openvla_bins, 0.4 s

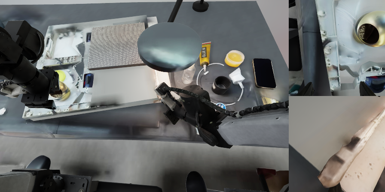R 74 22 583, -50 -25 83, 67 -72 18, 0. L -289 6 488, -4 41 91, -6 -91 41, 63. Camera 549, -5 -48 -88

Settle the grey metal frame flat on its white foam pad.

153 126 118 121 127 161 0 127 149 166 120 115 118 173
